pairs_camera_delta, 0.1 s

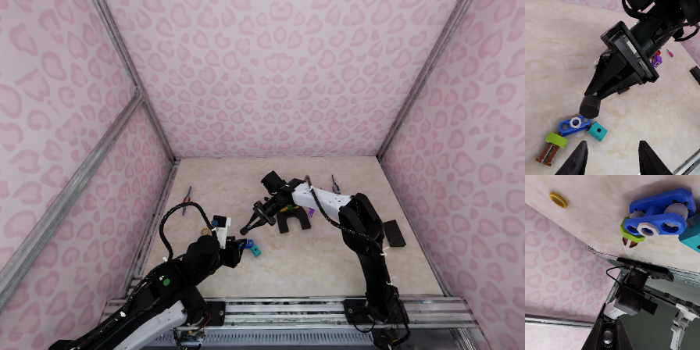R -50 192 814, -75 65 11, 65 76 -10, 11. L -79 215 711, 52 -20 83, 85 3 -52, 44. Camera 872, -1 -66 -75

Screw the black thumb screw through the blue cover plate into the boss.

R: position x=+9 y=+5 z=-30 rotation rx=-6.6 ry=+0.1 rz=-0.6 grip=-11 | L: position x=+0 y=+0 z=-2 rotation rx=+0.0 ry=+0.4 rz=+0.5 grip=+1
